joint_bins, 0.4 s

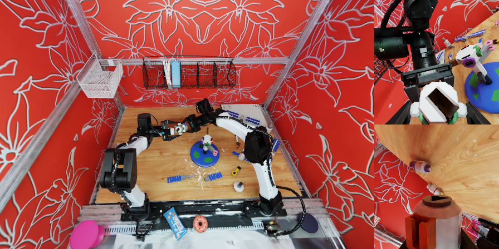R joints 34 128 112 -33 -40 97, 412 98 162, 6 82 -58, -73 -36 -58, 48. L joints -2 93 52 16 73 67, 358 125 217, 21 -97 -11, -74 -8 -67, 66. Camera -148 96 863, 64 -2 -77, -3 -100 1

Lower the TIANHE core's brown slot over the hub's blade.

128 129 129 127 128 128 12 128 129 128 124 129 129 68
